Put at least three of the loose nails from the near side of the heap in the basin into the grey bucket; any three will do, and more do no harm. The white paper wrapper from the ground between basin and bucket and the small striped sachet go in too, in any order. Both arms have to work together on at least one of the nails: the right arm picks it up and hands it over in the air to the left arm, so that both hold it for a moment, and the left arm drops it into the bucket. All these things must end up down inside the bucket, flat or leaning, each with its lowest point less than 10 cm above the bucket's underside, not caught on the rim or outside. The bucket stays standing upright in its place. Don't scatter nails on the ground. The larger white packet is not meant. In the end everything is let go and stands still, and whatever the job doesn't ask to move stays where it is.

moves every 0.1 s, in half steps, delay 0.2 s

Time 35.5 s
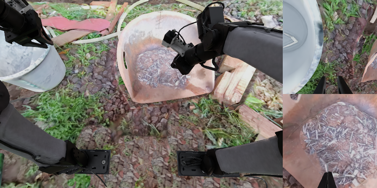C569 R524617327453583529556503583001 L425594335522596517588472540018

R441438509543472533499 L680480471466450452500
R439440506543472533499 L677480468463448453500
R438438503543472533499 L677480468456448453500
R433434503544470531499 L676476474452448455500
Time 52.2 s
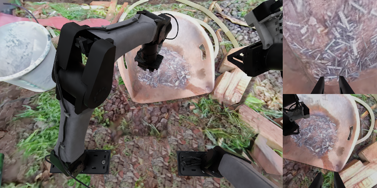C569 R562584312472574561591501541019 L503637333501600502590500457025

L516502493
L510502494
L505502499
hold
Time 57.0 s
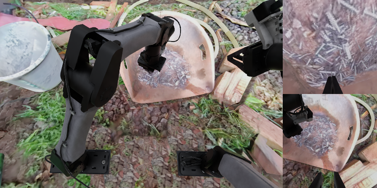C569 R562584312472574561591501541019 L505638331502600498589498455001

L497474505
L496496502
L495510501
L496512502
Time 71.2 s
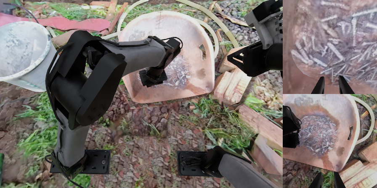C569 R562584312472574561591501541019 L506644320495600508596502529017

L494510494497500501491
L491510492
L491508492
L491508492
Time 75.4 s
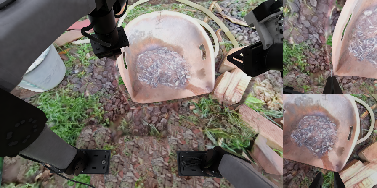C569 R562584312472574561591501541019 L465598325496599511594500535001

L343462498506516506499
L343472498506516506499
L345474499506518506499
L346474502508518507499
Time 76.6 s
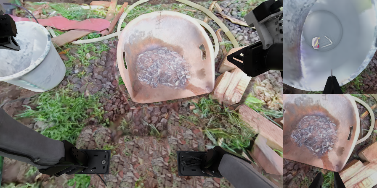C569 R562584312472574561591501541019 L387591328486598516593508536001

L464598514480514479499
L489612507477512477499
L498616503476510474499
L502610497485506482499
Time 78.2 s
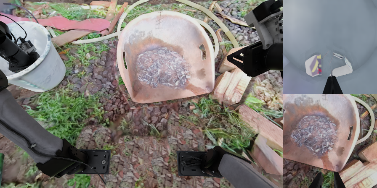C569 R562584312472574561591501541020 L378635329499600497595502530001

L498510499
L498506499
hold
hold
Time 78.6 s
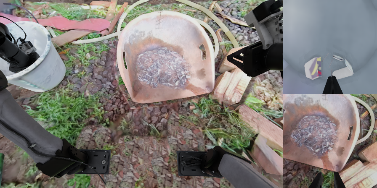C569 R562584312472574561591501541020 L378637329501600498596499530001

hold
hold
L500496500500500500525
L500492500500500500525
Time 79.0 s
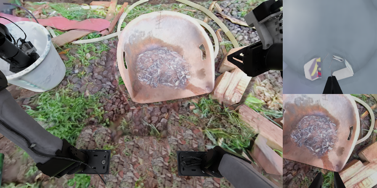C569 R562584312472574561591501541020 L378637329502600498596499529004

L500448500500500500517
L500402500
L500360500503500502500
L504340493503500502500
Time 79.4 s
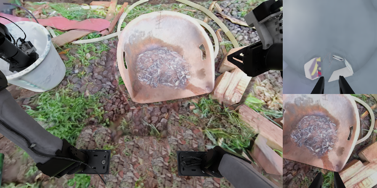C569 R562584312472574561591501541020 L377631331501600500596499529025

L512338479511500509500
L515330474520500514500
L516324472530500520500
L512360479525500517500
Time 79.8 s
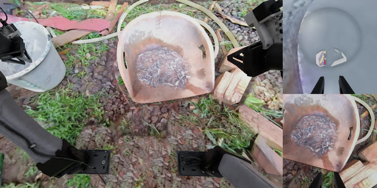C569 R562584312472574561591501541020 L376611332496600507596502529025

L508364486528500519500
L505412487516500512500
L503438490511498509500
L503448490509498508500
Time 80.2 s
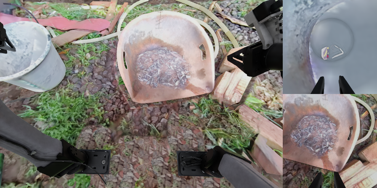C569 R562584312472574561591501541020 L377597332489598517596505529025

L503450490508498507500
L503450490508498507500
L503450490508498507500
L502454492508498507500
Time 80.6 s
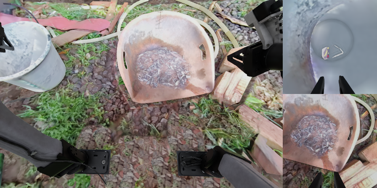C569 R562584312472574561591501541020 L377596331489598518596505529025

L500466496507498504500
L499486497
L498504499
L498510499
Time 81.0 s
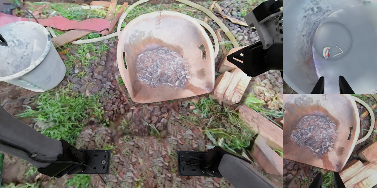C569 R562584312472574561591501541020 L378589331486596522595507529025

L497510501
L497510501
L499510502
L499510502
L499510502
L499510502
L499510502
L500508500
L500510500
L500510500
L500508500
L501510498
L501508498
L500508500
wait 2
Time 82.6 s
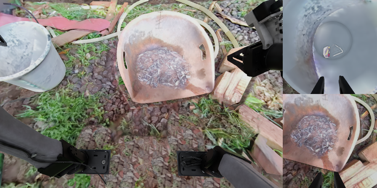C569 R562584312472574561591501541020 L377590330487597521595507530025

hold
hold
hold
hold
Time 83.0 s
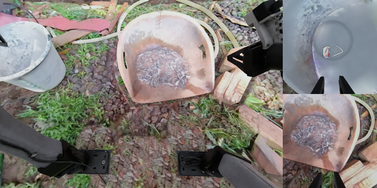C569 R562584312472574561591501541020 L377591330487597521595507530025

done
